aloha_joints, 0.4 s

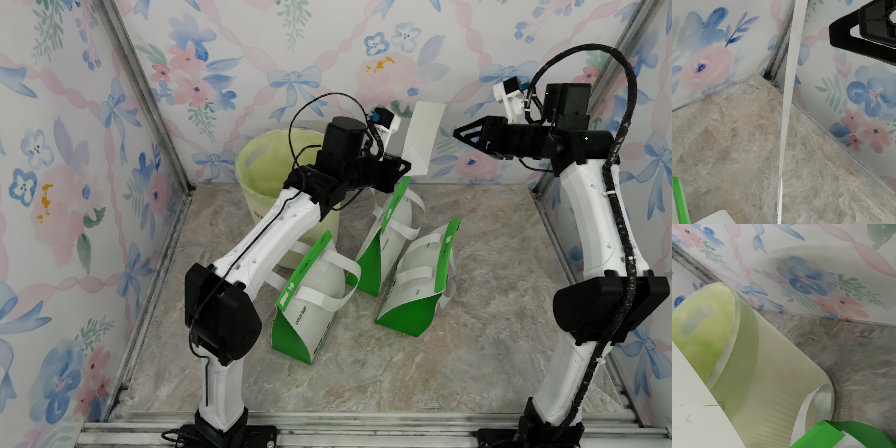R joints 2 113 133 -51 -46 16, 499 -175 411, 57 73 -37, 45 -66 -60, 47. L joints -32 109 114 -24 24 -13, 446 -49 375, 52 -80 -32, -72 -60 35, 0. Camera -143 84 899, 64 1 -77, 1 -100 0
[-0.551, 1.911, 1.982, -0.422, 0.414, -0.224, 0.00, 0.027, 1.981, 2.324, -0.895, -0.804, 0.281, 0.51]

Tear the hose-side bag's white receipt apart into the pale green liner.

[-0.394, 1.812, 1.860, -0.294, 0.579, 0.166, 0.00, 0.084, 2.059, 2.321, -0.768, -0.937, 0.552, 0.50]
